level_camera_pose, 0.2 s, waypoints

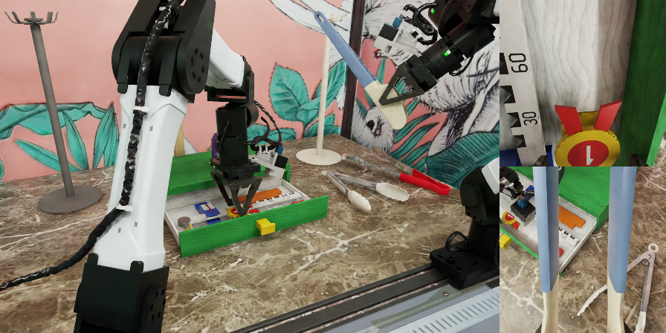R 272 152 718, -66 70 28, 47 10 88, 39. L -25 350 644, 6 99 -12, 45 -13 -88, 53. Camera 410, 0 38 92, 100 0 0
R568538429434570528547510588039 L494588411506599488545487412053

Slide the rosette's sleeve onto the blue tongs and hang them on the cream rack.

R568538429434570528547510588000 L494590411506599488545486412053
